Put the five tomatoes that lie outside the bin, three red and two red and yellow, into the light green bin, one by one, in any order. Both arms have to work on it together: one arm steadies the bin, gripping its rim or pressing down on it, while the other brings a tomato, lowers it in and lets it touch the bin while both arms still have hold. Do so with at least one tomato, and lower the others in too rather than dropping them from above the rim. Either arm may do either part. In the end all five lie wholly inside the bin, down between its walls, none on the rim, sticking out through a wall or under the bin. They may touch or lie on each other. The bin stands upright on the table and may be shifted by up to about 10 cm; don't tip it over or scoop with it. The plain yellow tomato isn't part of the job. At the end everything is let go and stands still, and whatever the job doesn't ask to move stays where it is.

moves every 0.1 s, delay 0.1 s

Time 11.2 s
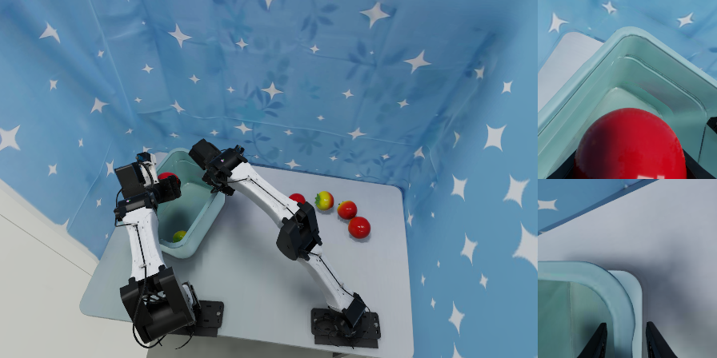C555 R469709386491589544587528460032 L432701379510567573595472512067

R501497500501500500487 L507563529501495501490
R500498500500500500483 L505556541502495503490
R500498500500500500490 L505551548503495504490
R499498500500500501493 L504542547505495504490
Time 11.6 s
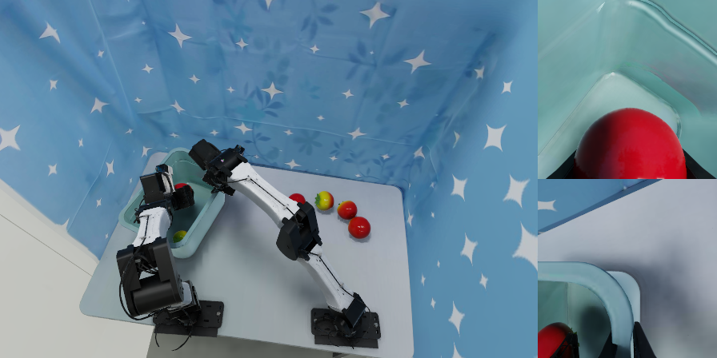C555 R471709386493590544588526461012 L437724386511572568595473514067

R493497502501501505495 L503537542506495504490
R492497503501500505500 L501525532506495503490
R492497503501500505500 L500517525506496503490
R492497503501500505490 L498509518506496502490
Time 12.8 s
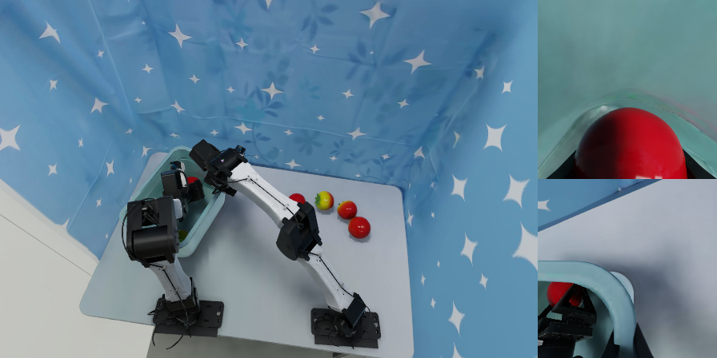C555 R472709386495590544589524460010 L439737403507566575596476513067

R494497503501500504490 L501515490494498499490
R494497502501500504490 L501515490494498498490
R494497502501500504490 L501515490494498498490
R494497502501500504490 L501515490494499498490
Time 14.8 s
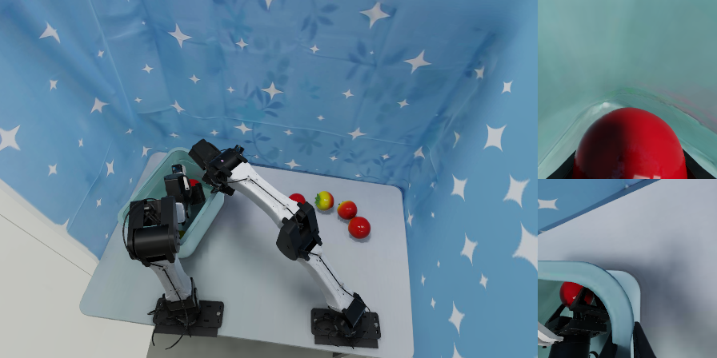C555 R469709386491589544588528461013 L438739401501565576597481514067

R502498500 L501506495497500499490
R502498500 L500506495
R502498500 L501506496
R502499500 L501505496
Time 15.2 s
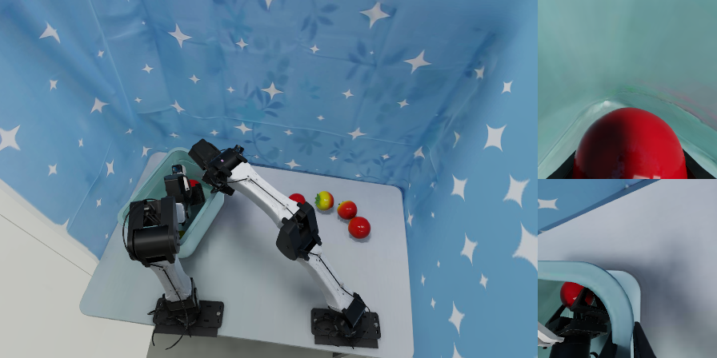C555 R469709386491589544588528461013 L438739401501565576597482515067

R502499500 L502505496
R502499500 L501505496
R502499500 L502505496
R502499500 L502505496
R502499500 L502505496
R502499500 L502505496
R502499500 L502505496
R502499500 L502505496
R502499500 L501505496
R502499500 L501505496
L501505496
R501499500500500500537 L501503498499500499515
R500499500500500500537 L500500500500500500515
R503501497499499498522 L500499501500500500513
R507505493497498495500 L498497503
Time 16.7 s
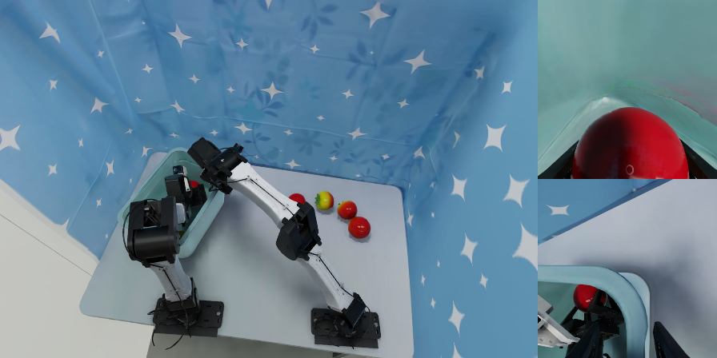C555 R467707388487587547585534460049 L439740400501566575597482514080

R509507492496497493500 L498497503
R510508491496497493500 L498497503
R513500489496497493500 L498497503
R515494487496497493500 L498497503
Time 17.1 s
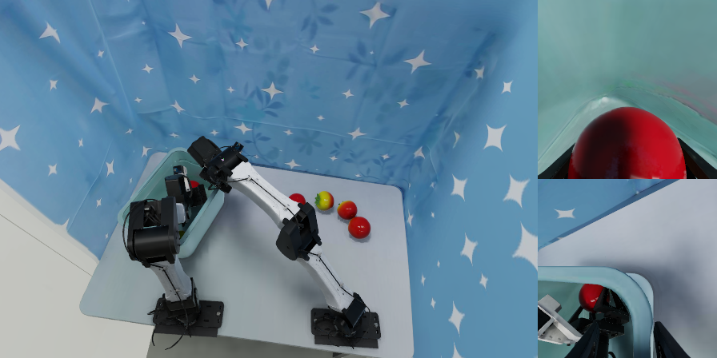C555 R467706388487587548585535460049 L439740400501566575598483513080

R522477484499496493505 L497488500
R526461483502496495505 L497478497
R538451480504495494500 L498459495499499498506
R547450478505494492500 L498440498499499497506
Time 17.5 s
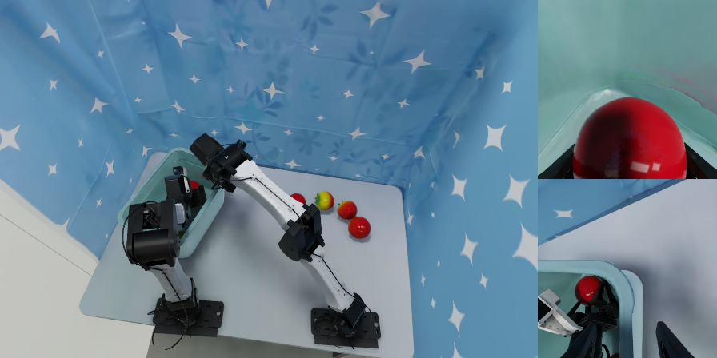C555 R472698385488587548587533462054 L439740396501571571598484515081

R555459477503494489500 L501416507502501497500
R557467479502494487500 L505398516504503497500
R561475481500495485510 L516399514504508498500
R563480480499495484510 L527407507502512498500
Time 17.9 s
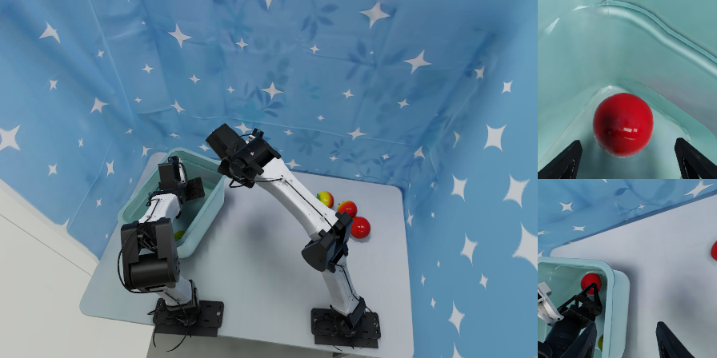C555 R486678377488583554589533469056 L439722394501577564597484517085

R565483478498495483519 L545424500501518499500
R566483476498495483514 L560431497503523500500
R566483476499495483521 L570440496506525501505
R566483477500495484514 L574444497509524502505
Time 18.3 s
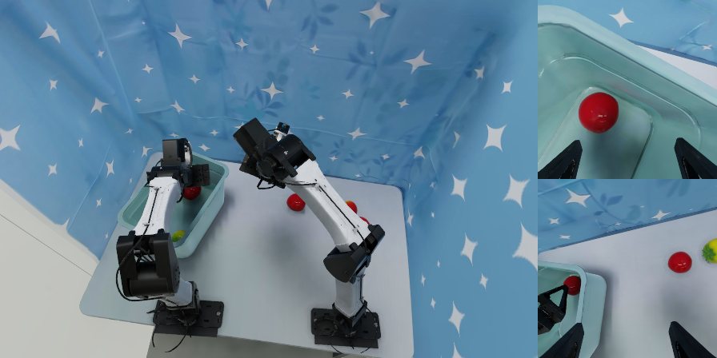C555 R506667371495582556593525472080 L451705391510582556599487503086

R566485477501494484511 L575451500512522502506
R565485478502493484500 L577456502513520502500
R564486479503492485500 L576465504514518501500
R562486481503492485500 L574469509515515500500
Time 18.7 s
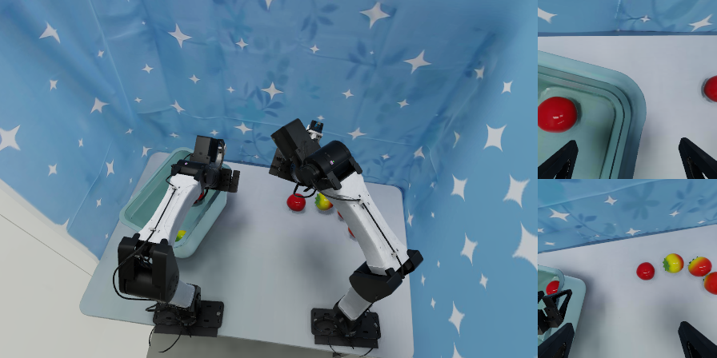C555 R527657363501579562595518476094 L475701384519585549597492476092

R561488482504491486500 L573479513515514498500
R559489483504490486500 L575488515514513496500
R556491484504488487500 L581496515513515493500
R551489486505487489500 L586503514511516490500
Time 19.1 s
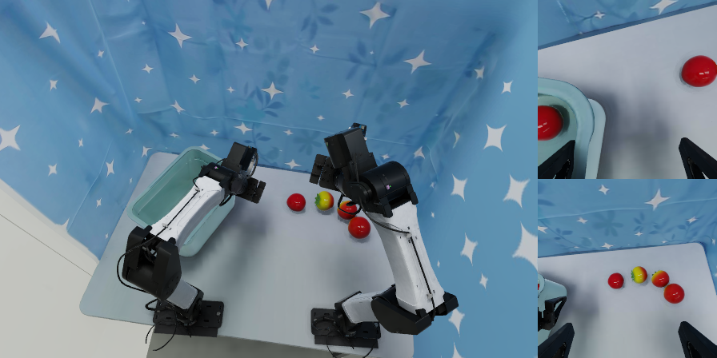C555 R551649355508572569597510478094 L493704380518587547591503460093

R541491491505485491500 L586508514511516489500
R532492495504484492500 L587511513510516487500
R517496502502483494500 L581513515509514486500
R507500508501483495500 L575515516509512485500
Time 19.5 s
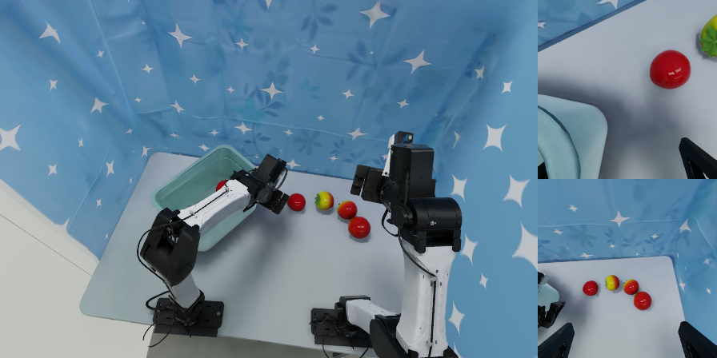C555 R571643347514565574598503479094 L511716378520588543583508445093

R496503512499484498500 L561508518509509484500
R491504513499487500500 L554511518506507483500
R490505512499490501500 L548512512502507483500
R500500500500500500500 L500500500500500500500
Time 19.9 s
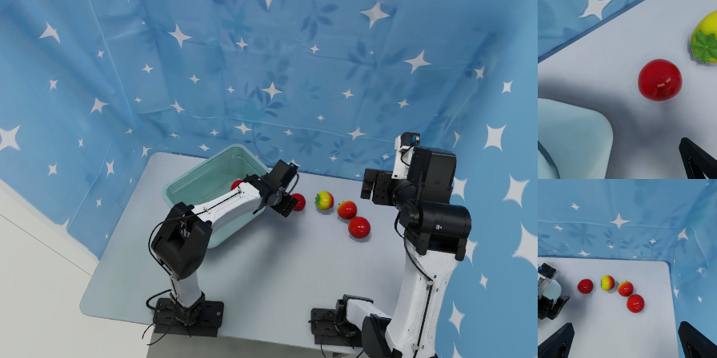C555 R573642347510564576599499488094 L516718379520586547580513442093

R500500500500500500500 L500500500500500500500
L500496496
R498502504 L502495497
R498504506 L504494499499500496500
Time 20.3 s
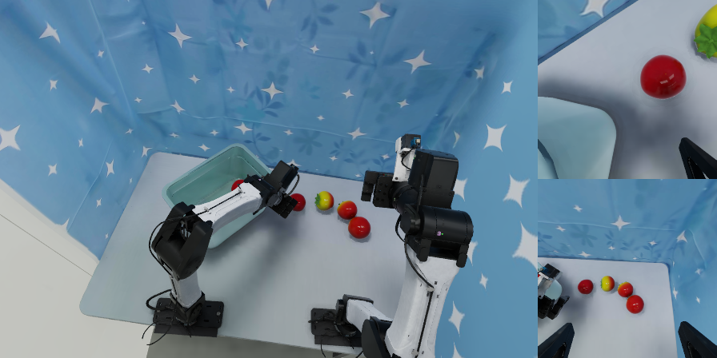C555 R573641345511563577599498488094 L515719379517586547579517441093

R498505507498499501500 L507493501500500494500
R498505507497499501500 L509492502501499493500
R499505507497499502500 L510492503501499493500
R498505507498498502500 L510492504501499492500
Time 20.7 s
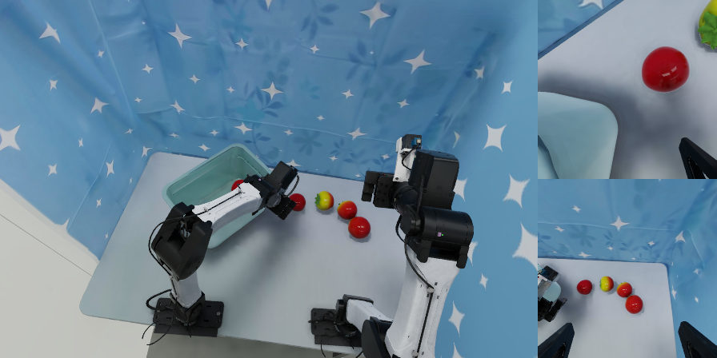C555 R573640345512562577599498487094 L514719378515587546579518441093

R498504505 L511492504501499492500
R498503504 L511492504501499492500
R498503503 L511492504501499492500
R499502502 L510492504501499493500
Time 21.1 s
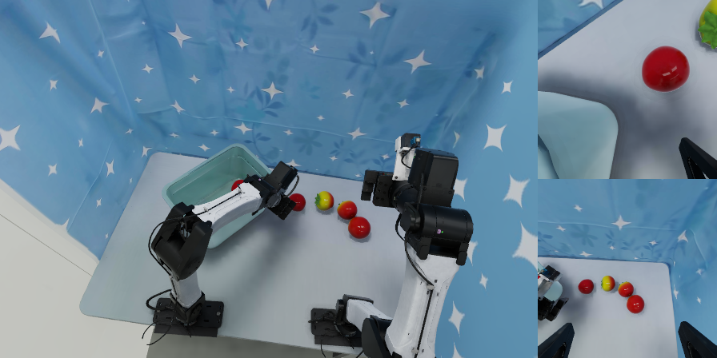C555 R573641346510563577599499488094 L514719378515587546579518441093

R500502501 L509492503501499493500
L509492503501499493500
L509493503501499493500
L509493503501500493500
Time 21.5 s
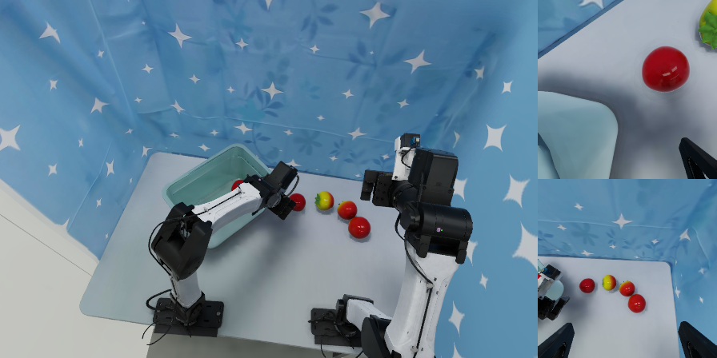C555 R573642346509564576599500488094 L514719378515587546579517441093

L509493503501500494500
L508493503501500495500
L508494503502501496500
L507494503502501497500
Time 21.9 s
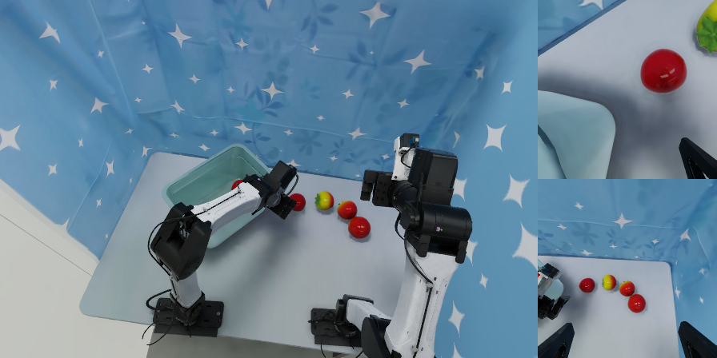C555 R573642346509564576599499489094 L514719378517587546580515442093

L506495504502501498500
L505495504502501498500
L504495504502501498500
L504496504
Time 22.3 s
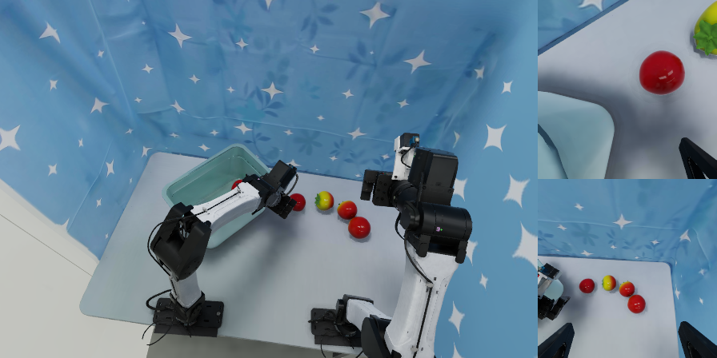C555 R573642346509564577599499489094 L515719378519587545581513442093

L502496503
L500497503
L499497503
L499498502
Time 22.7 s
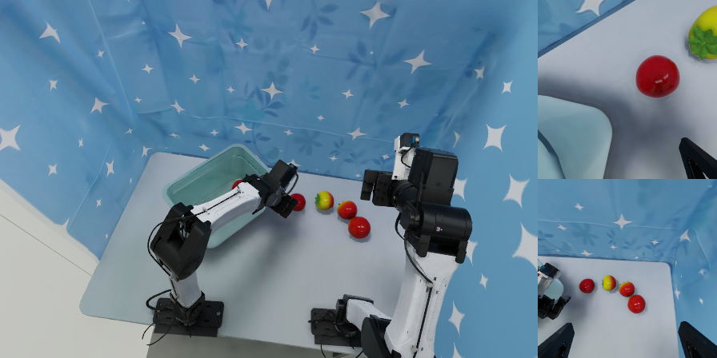C555 R573642346509564577599499489094 L516718378521587545580511442093

L498493502
L498488502
L495479501
L492473498500502502500
L482471492498504502500
L474469487497507502500
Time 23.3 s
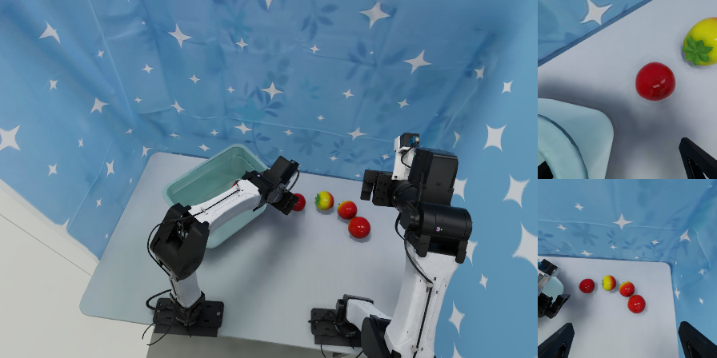C555 R573642346509564577599499489094 L517713379522586546580511441093

L461474481495509502500
L455480475493511502500
L454490469492513502485
L455502462491514503485
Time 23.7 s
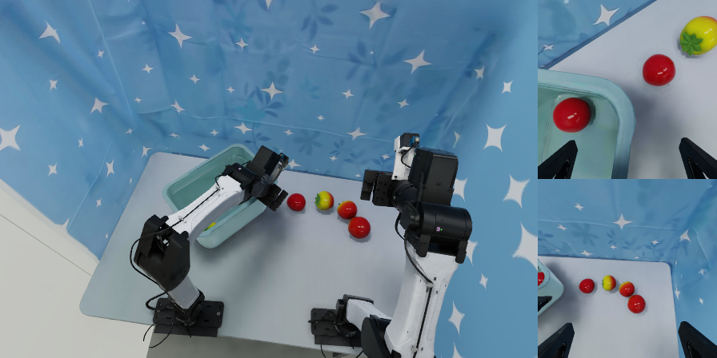C555 R573642346509564577599499489094 L507703376527586543576509436090

L463513463491513504477
L472516468491511504485
L484513478493508503492
L491510486495506503500
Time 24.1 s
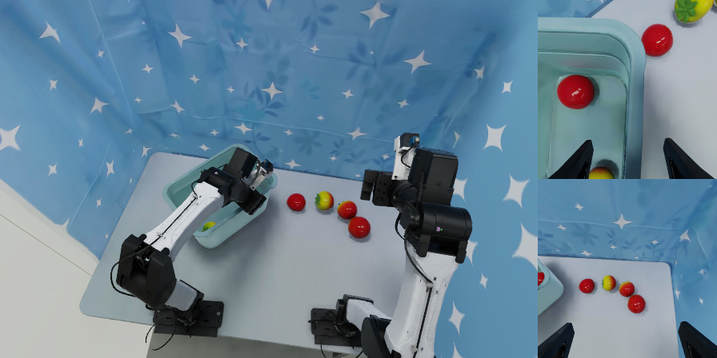C555 R573642346509564577599499489094 L496703369529588536570506429065

L495507489496504502500
L495507491497502502500
L494507492497501502500
L494507492497501502500
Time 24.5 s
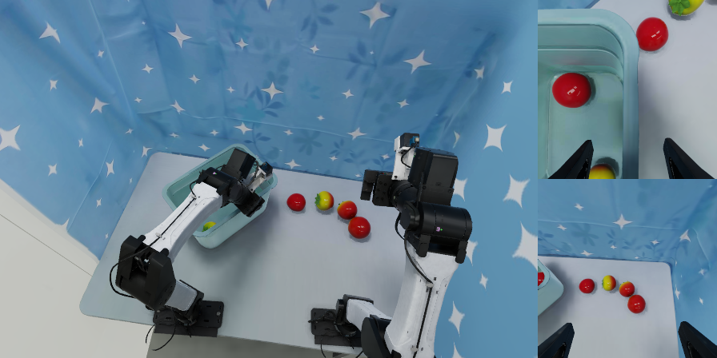C555 R573642346509564577599499489094 L496704367530589534568505427065

L495505493498501502500
L496502496
L498501498
hold
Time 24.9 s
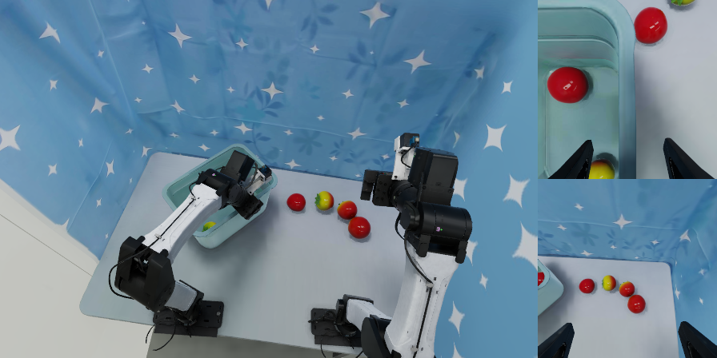C555 R573642346509564577599499489094 L494705366529590532567505426065

hold
hold
hold
hold
L498503501500500502481
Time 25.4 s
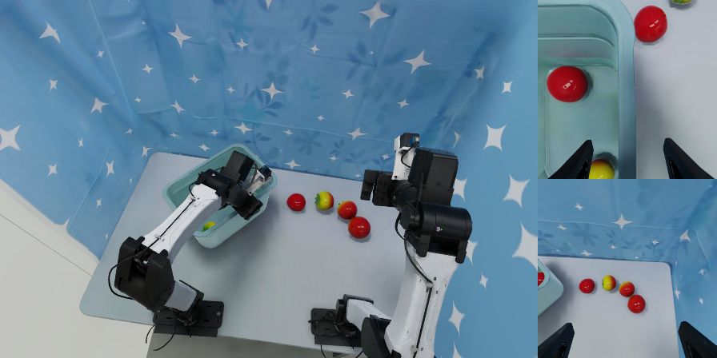C555 R573642346509564577599499489094 L494705365529590532567505426065

L497507502501500504481
L497508502501500503474
L498508503501500503483
L500504504502500502477
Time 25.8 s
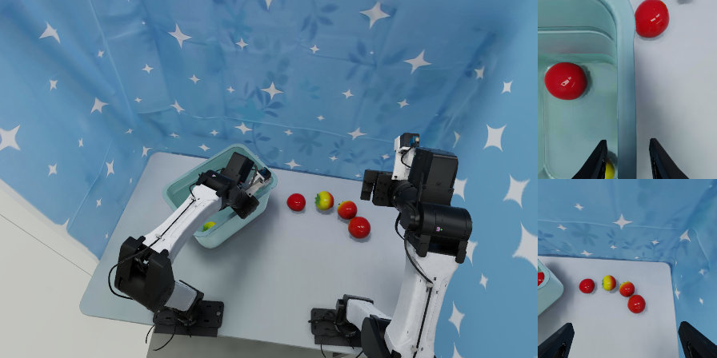C555 R573642346509564577599499489094 L493707365528591531566505425035

L501501506503500501485
L501501505503500501482
L501501505502500501489
L500500504502499500500
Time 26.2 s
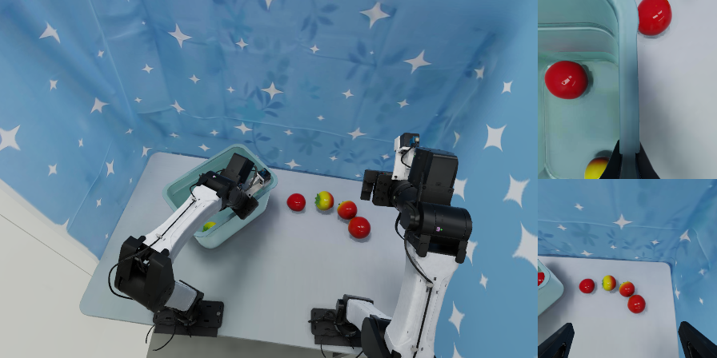C555 R573642346509564577599499489094 L493708365527591531566506425009

L498500503
L492500504501495500500
L486500505501492500500
L476500506500487500500
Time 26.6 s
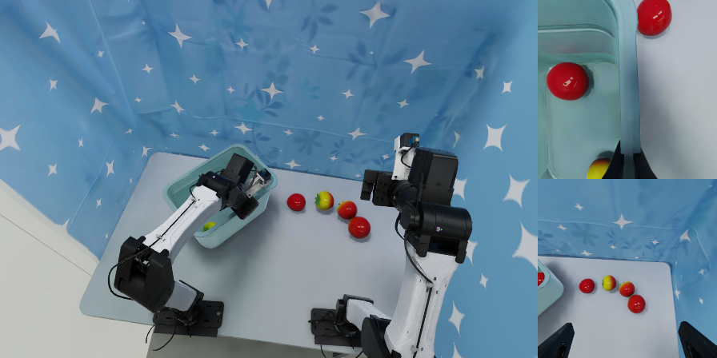C555 R573642346509564577599499489094 L493708365527591532566507425008

L468500506500484500500
L461500506500480500500
L456500505500479501500
L455500506499478501500
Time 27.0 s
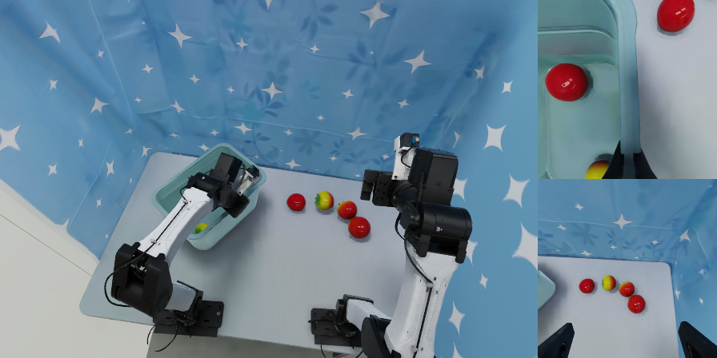C555 R573642346509564577599499489094 L484708367524590536574506434008

L455500506499478502500
L459500505499480502500
L463500504500482502500
L470500502500486502500
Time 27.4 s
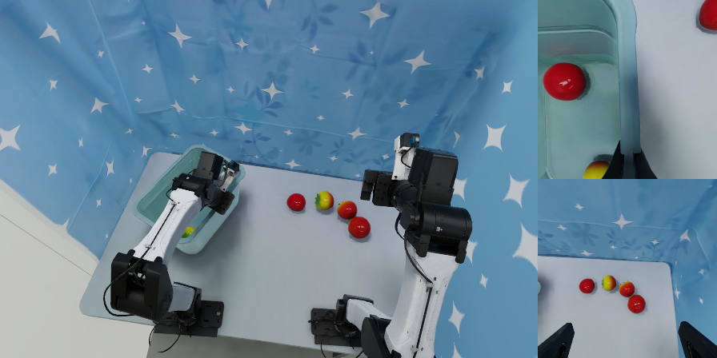C555 R573642346509564577599499489094 L472708370517590539585506448008

L476499501500488501500
L483499501499491501500
L487499501499493501500
L491499500500494501500
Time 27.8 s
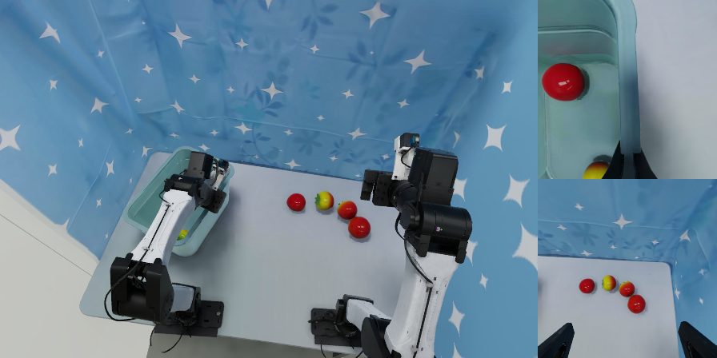C555 R573642346509564577599499489094 L466708370514590540589506456008

L493499500500495501500
L494499500500495501500
L494499500500495501500
L494499500500495501500
L494499500500496501500
L495499500500497501500
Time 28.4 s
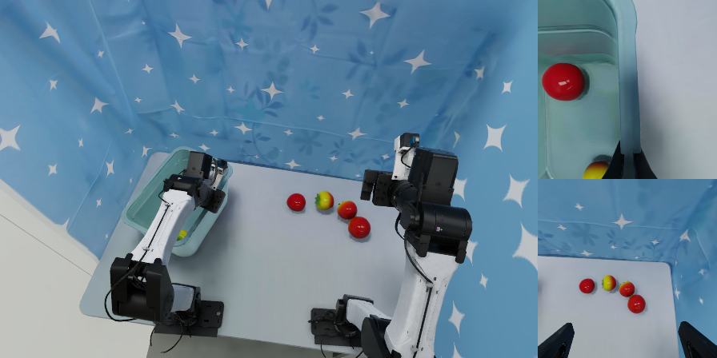C555 R573642346509564577599499489094 L465708370513591541590506458008

L497499500
hold
hold
hold
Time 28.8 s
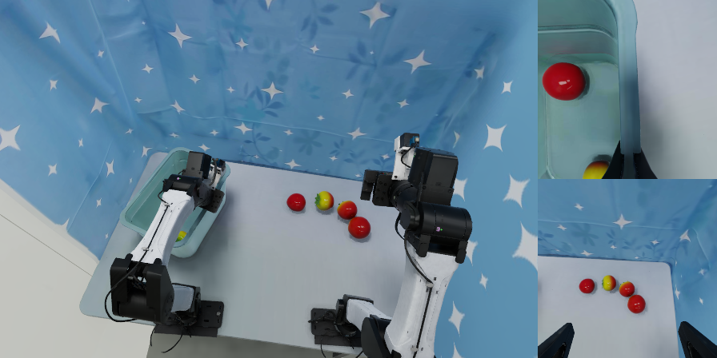C555 R573642346509564577599499489094 L464708370511591541591507460008

hold
hold
L500499500500500500540
L500500500500500500540
L501499501500500499527
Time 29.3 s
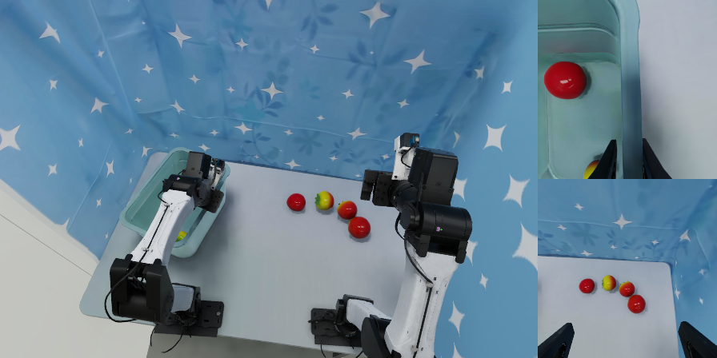C555 R573642346509564577599499489094 L464708370510591541592508461034

L503499501
L503499501
L503499501
L503489499
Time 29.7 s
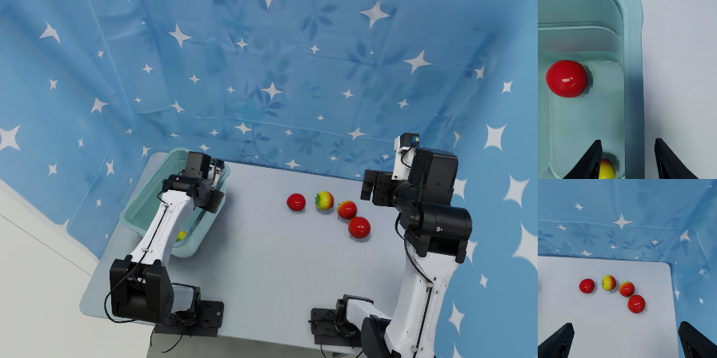C555 R573642346509564577599499489094 L463707370509591541592508461049

L503480497
L506464495500501498505
L510454492500502498505
L524460492500504498500
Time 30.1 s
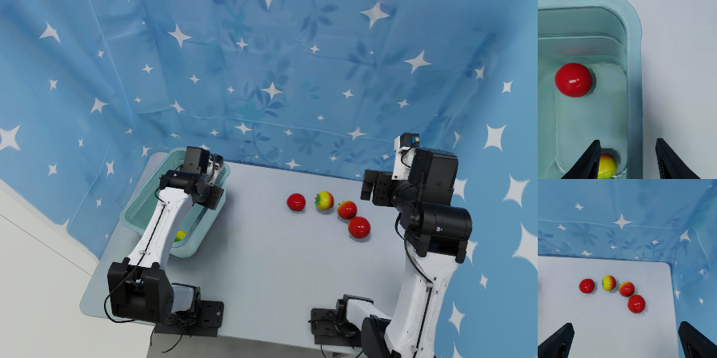C555 R573642346509564577599499489094 L463700370510590542592508462052

L536473492499506497500
L551496496498507497500
L557509503498506497500
L562520511500506496523
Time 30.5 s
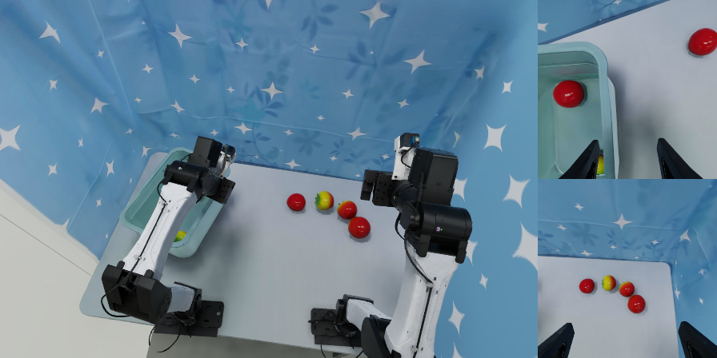C555 R573642346509564577599499489094 L476690369516589543589506455053

L564522518504505495523
L564526523506504494531
L564532523506504494519
L564536525506504494510
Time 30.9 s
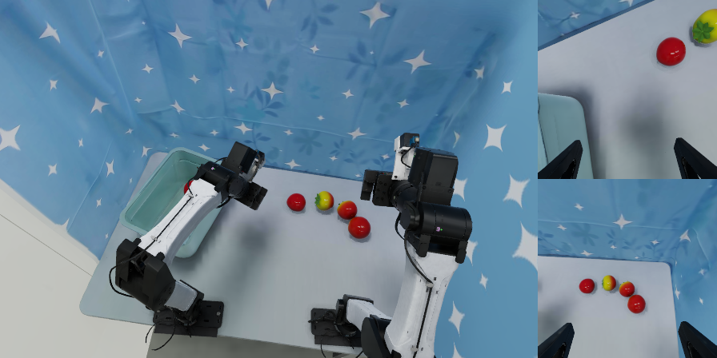C555 R573642346509564577599499489094 L496697371524588541585502447089

L565536525507505494500
L565533525508505494500
L565532524508505494500
L554532523507504494500
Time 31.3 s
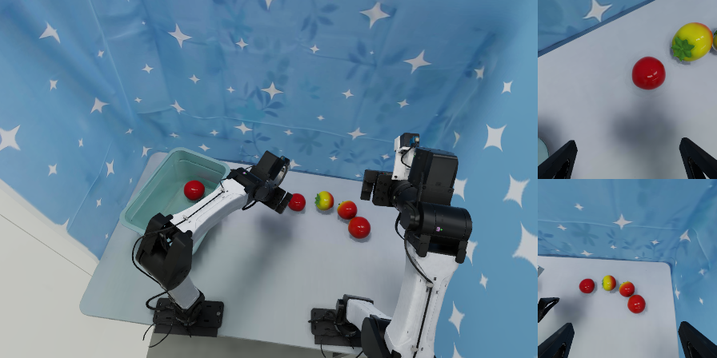C555 R573642346509564577599499489094 L515709376530586542581501441094

L545531522507503495500
L532523519507502495500
L523519515506501496500
L515513509504501497500
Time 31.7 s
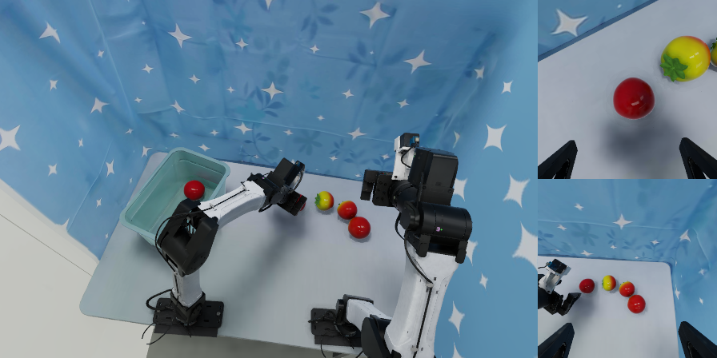C555 R573642346509564577599499489094 L526718381534583544579500438094

L509511505503500499500
L506510502
L505511500
L504512499
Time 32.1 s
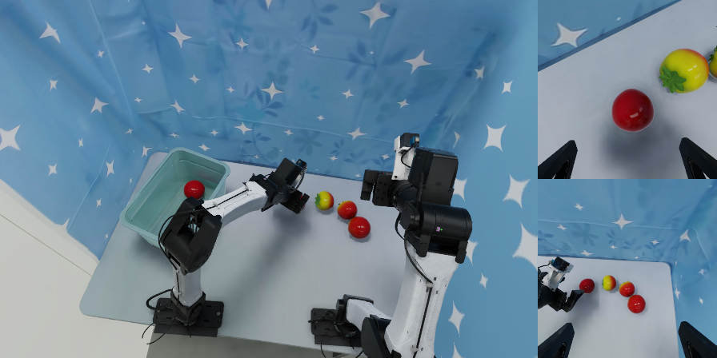C555 R573642346509564577599499489094 L528718383536581546579499439094

L504512498
L503511498
L502506499
hold
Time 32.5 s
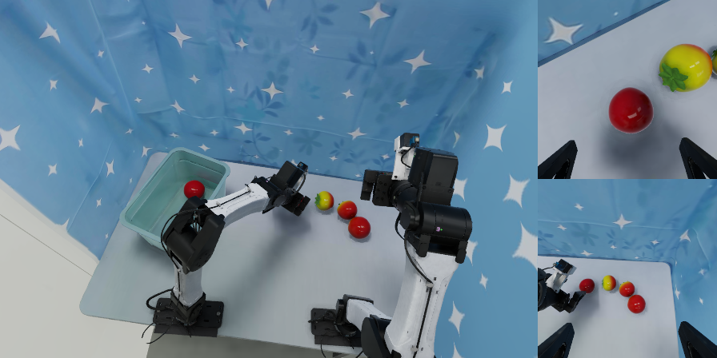C555 R573642346509564577599499489094 L529721382536582546579500438094

hold
hold
hold
hold
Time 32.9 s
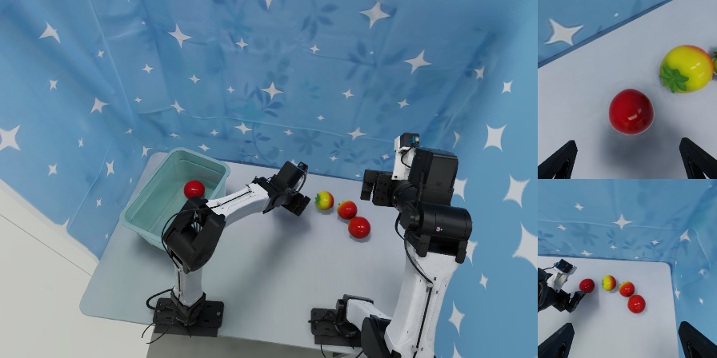C555 R573642346509564577599499489094 L530721383536581546579501438094

L503507502
L506514504
L510527509
L512537511
L511540513
L511539513
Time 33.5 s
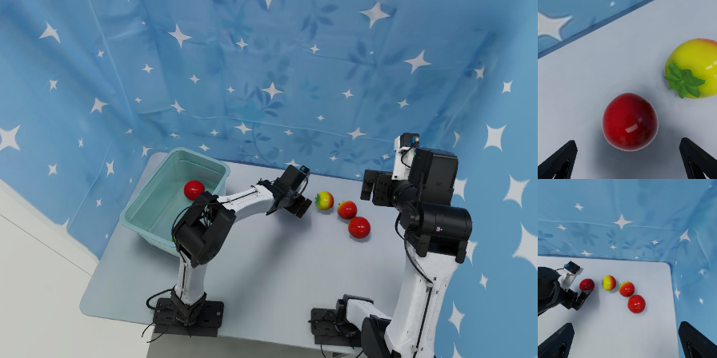C555 R573642346509564577599499489094 L532731385535582545579501438094

L510528512
L509518511502500497500
L506507508502500497500
L504501506502500498500
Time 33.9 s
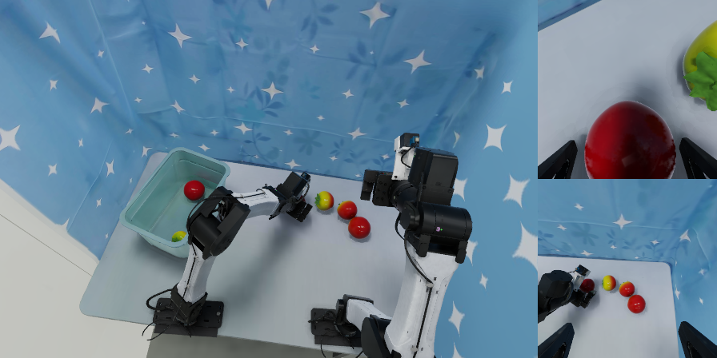C555 R573642346509564577599499489094 L534741387534583545579501438094

L502500504
L501501502
L500502502
L499503501
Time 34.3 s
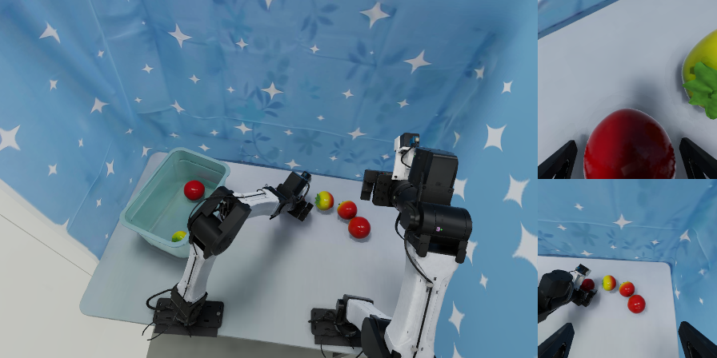C555 R573642346509564577599499489094 L535741388536581546579501438094

L499503501500500500460
L499502501500500500460
L499501501500500500460
L499502500500500500460
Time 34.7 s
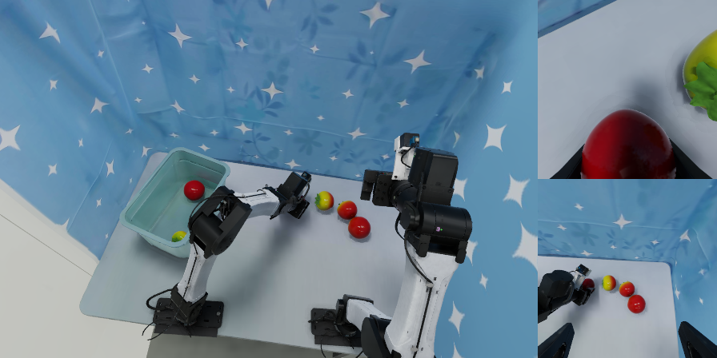C555 R573642346509564577599499489094 L535742388536581546579501438062

L500502500500501500460
L500502500499501500460
L497495498499500500460
L495489495
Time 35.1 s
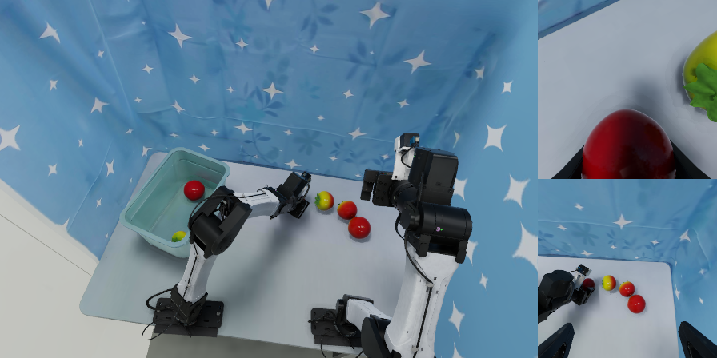C555 R573642346509564577599499489094 L536742388536581547579501438061

L485477493499499501490
L475465491499498501490
L461451490500495501490
L453439494502493499490
L447437494502492499490
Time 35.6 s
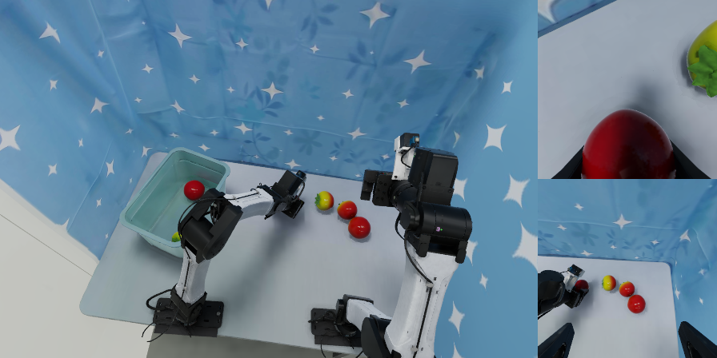C555 R573642346509564577599499489094 L528735386533582546581501441061

L444442493501492501490
L443447489500493502490
L443450486499493503490
L442451484498494503490
